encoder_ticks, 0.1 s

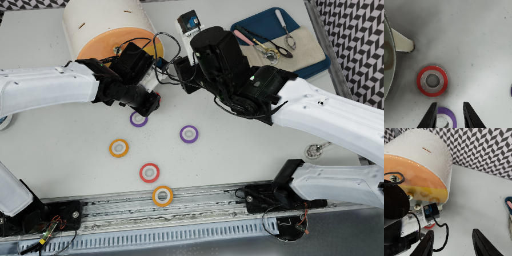R joints 46 64 46 -12 18 8, 289 -85 227, 79 37 -49, 44 -90 2, 51. L joints -45 102 62 -25 -2 -1, 285 20 52, 30 -28 -91, -69 -72 -1, 31. Camera -109 -67 713, 42 -3 -91, -9 -100 -1
2569,2773,2567,1908,2248,2143,51,1530,3213,2758,1759,2027,2033,31

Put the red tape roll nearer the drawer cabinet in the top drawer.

2574,2773,2580,1903,2247,2150,50,1529,3221,2767,1763,2032,2036,30
